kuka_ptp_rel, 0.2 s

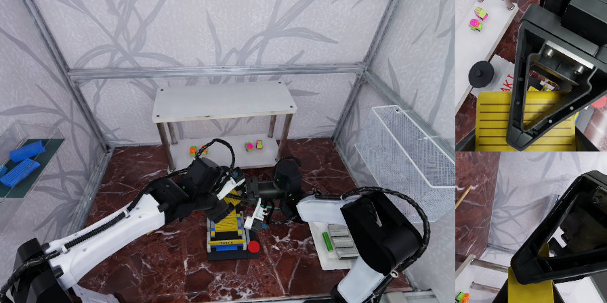R joints 25 96 44 49 -64 -111, 286 1 228, 0 100 -3, -29 3 96, 25. L joints -47 83 73 -37 -4 16, 276 14 228, 49 -46 -74, -83 -51 -23, 76. Camera -116 22 828, 70 -4 -72, -6 -100 0

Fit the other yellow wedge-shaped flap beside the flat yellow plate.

R: GRIP(16.6)
L: GRIP(65.9)
